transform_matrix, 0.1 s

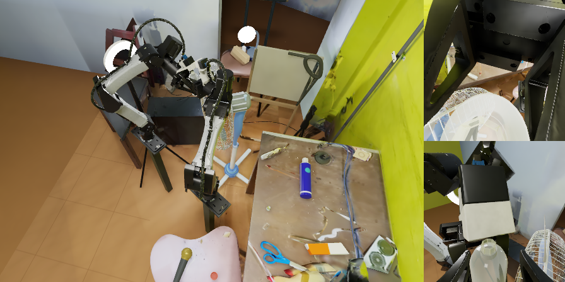R 203 40 433, 12 98 -14, 99 -12 -1, 56. L 192 31 383, 13 -92 -37, -98 -18 10, 36. Camera -278 -524 1127, 38 37 -85, 70 -71 0
right matrix: 0.024 0.993 0.120 0.203 0.143 -0.122 0.982 0.040 0.989 -0.006 -0.145 0.433; gripper: 0.056
left matrix: 0.154 -0.980 0.129 0.192 -0.348 -0.176 -0.921 0.031 0.925 0.097 -0.368 0.383; gripper: 0.036

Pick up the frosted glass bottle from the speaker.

right matrix: 0.027 0.995 0.095 0.200 0.138 -0.098 0.986 0.041 0.990 -0.014 -0.140 0.434; gripper: 0.055
left gripper: 0.000
